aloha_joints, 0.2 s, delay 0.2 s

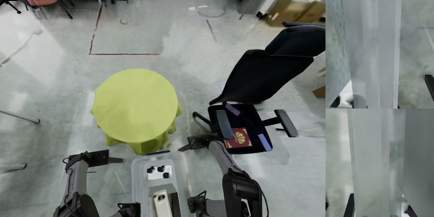R joints 160 134 59 -4 4 -20, -342 -220 577, -15 12 -98, 2 99 11, 22. L joints -146 135 61 -6 -3 36, -303 132 577, -11 -15 -98, 4 99 -15, 23. Camera -66 -1 1473, 40 -14 -90, -16 -98 8
[-2.556, 2.351, 1.068, -0.104, -0.054, 0.624, 0.25, 2.797, 2.333, 1.027, -0.072, 0.069, -0.347, 0.24]

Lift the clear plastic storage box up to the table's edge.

[-2.540, 1.957, 1.200, -0.586, -0.092, 0.606, 0.00, 2.792, 1.926, 1.151, -0.608, 0.123, -0.373, 0.00]
